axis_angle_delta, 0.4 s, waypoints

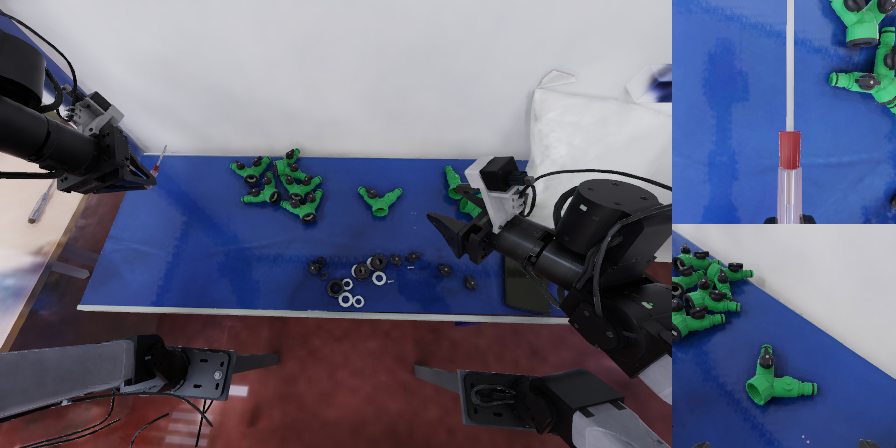R 281 -156 167, 68 61 -40, 70 -71 8, 67. L 288 347 188, 23 -19 -95, 30 -92 26, 11. Camera 58 -4 548, 42 6 -90, 7 -100 -4

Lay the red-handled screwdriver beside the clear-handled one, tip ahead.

right position: -2.2 -7.7 -4.3; rotation: -0.16 0.74 -0.65 30.0; gripper: 9.2
left position: -1.3 12.0 -3.3; rotation: 0.97 -0.17 -0.19 30.9; gripper: 0.5
